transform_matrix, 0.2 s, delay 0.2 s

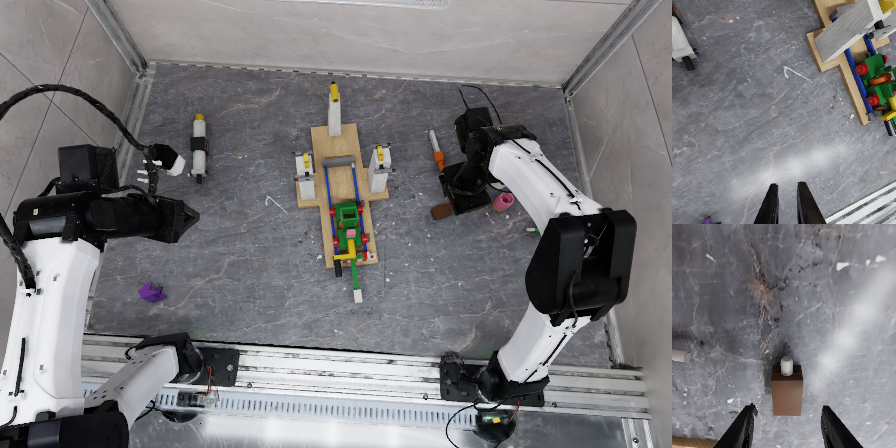R 375 -233 54, 0 1 -100, -93 -37 0, 47. L 250 286 197, 38 -35 -86, -23 -93 28, 13. Camera 23 20 829, 34 1 -94, 6 -100 1
right matrix: 0.371 -0.929 0.001 0.375 -0.929 -0.371 0.009 -0.233 -0.008 -0.004 -1.000 0.054; gripper: 0.047
left matrix: 0.898 -0.227 0.378 0.250 -0.088 -0.932 -0.351 0.286 0.432 0.282 -0.857 0.197; gripper: 0.013

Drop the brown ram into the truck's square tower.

right matrix: 0.379 -0.926 0.008 0.375 -0.925 -0.379 -0.016 -0.234 0.018 -0.001 -1.000 0.027; gripper: 0.048
left matrix: 0.897 -0.228 0.379 0.250 -0.089 -0.933 -0.350 0.286 0.433 0.280 -0.857 0.197; gripper: 0.012
